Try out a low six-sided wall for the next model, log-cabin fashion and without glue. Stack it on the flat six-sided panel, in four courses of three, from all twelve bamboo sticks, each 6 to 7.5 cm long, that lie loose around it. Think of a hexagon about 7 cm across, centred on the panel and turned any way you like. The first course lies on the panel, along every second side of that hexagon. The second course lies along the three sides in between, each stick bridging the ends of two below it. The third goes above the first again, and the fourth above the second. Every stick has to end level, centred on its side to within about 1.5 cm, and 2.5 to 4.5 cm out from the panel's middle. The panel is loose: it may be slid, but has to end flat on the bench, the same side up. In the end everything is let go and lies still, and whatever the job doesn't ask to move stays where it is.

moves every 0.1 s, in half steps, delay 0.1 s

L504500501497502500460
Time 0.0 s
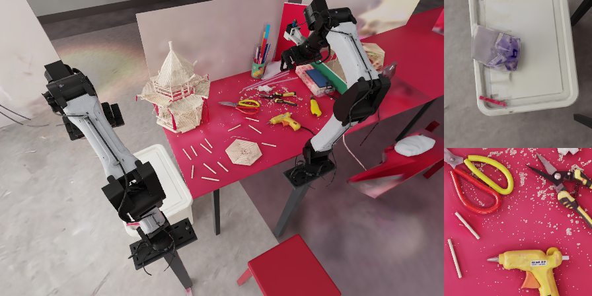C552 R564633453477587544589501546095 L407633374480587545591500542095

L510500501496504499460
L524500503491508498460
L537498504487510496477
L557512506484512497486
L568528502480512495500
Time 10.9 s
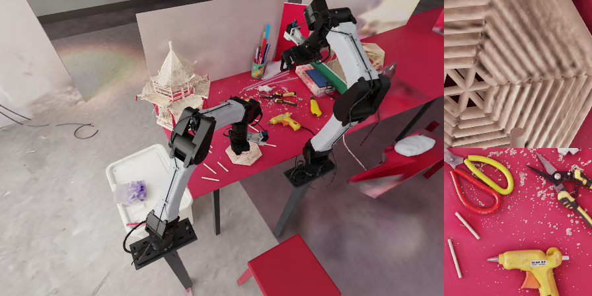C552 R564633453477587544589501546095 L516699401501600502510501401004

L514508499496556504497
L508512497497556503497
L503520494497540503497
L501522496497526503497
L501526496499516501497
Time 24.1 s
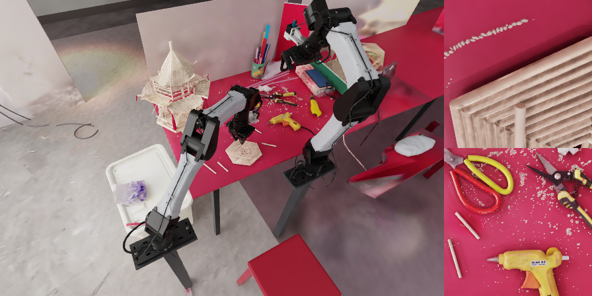C552 R564633453477587544589501546095 L516696416501600504576502436029

L457466488515450495500
L445490496518446498500
L431506502520444496500
L421510513522442496500
L436506523521454498500
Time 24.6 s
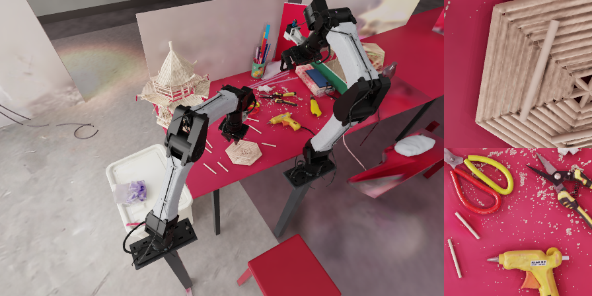C552 R564633453477587544589501546095 L505692408500600510591504460029

L435500525522456496500
L433500520524456497500
L437504510517462499500
L427500512520458499500
L424500515521456498500
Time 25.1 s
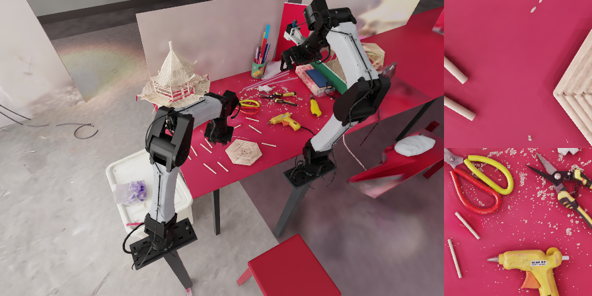C552 R564633453477587544589501546095 L493691408499598519598505483029

L432504509517462499500
L426502511518458500500
L423502511521454500500
L420516506521446500500
L424522510521442500500
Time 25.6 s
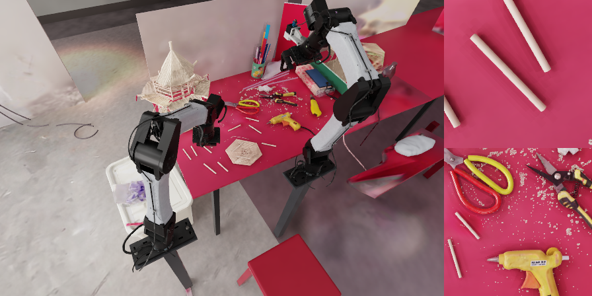C552 R564633453477587544589501546095 L479692404494596526600504509029

L440540524521442500500
L454550534520446499500
L465544536517456499500
L471546535513464501500
L475552531507470504500
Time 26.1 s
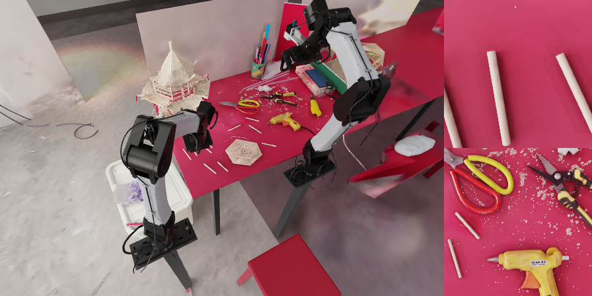C552 R564633453477587544589501546095 L472697406489594533593498536029

L476556524503474506500
L477550517499480507500
L477544514499484507500
L477540514499488507500
L477542514498492509500
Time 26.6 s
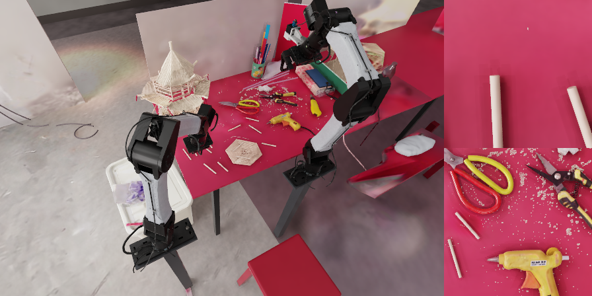C552 R564633453477587544589501546095 L471702409486593534590497544029

L476544511496492507500
L476542508495494509500
L478540507496494507500
L480540504496496507500
L482536502496496507500
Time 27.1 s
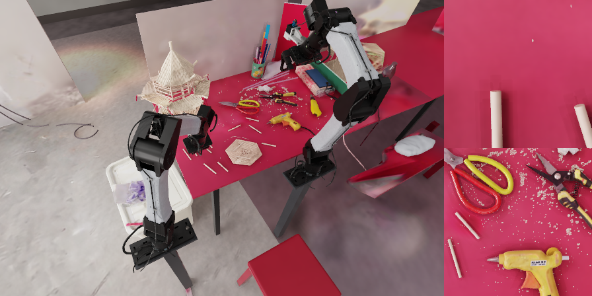C552 R564633453477587544589501546095 L470704410486593534589497545029

L480536501495496509500
L482532502495496509500
L482532502495496509500
L480530501496496507500
L482528502496496507500
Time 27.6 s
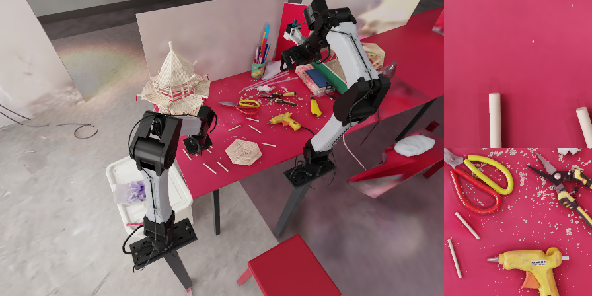C552 R564633453477587544589501546095 L470705410485593534589498545029

L483524501496496507500
L489514501497498506500
L494504500
L499504499
L500504497
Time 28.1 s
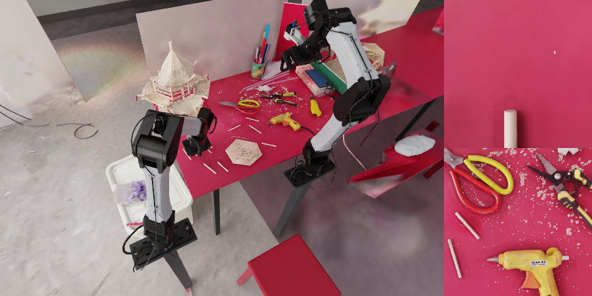C552 R564633453477587544589501546095 L468708411482593533588501547029

L500504497
L500504497
L500504497
L500504497
L500504497
L500504497
L500504497
L500504497
L500504497
hold
L500502497499500499470
L500502497499500499470
L503502497499500499488
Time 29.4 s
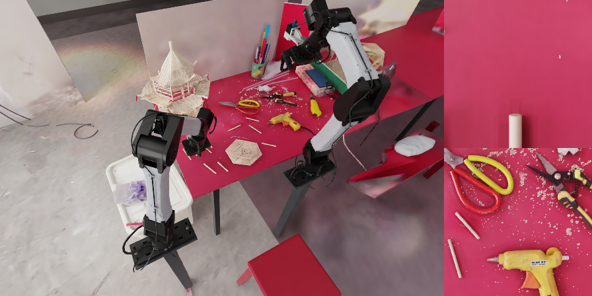C552 R564633453477587544589501546095 L467708411481593533588501547008

L506502497
L510492492
L511482488
L521456473
L529430462
L548424465500504497497
L564422483504504496497
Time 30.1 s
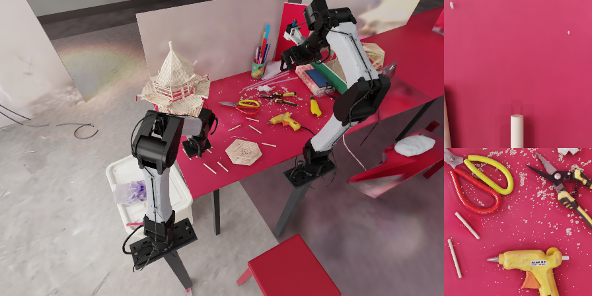C552 R564633453477587544589501546095 L469707407480594529589504546004

L580436504510504495497
L590448514510504495497
L583464510508504497497
L581476509
L580476510506502500497
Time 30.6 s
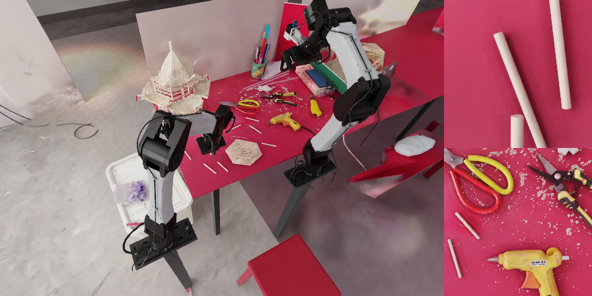C552 R564633453477587544589501546095 L486701406485594531592502540004

L584472514507502501497
L587470517508504500497
L587470514508502500497
L583470513507502501497
L584472511509502502497
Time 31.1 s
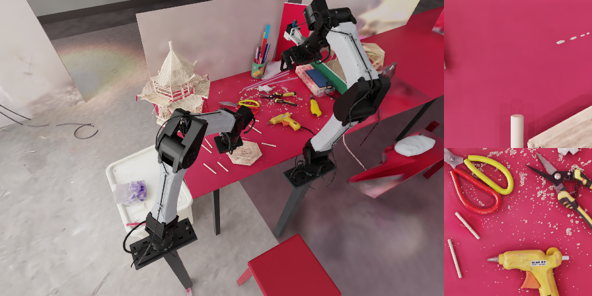C552 R564633453477587544589501546095 L504701408487594531594501535004

L584470511509502502497
L581472509507502504497
L578472509506502503497
L568472508506502503497
L557472506506502503497
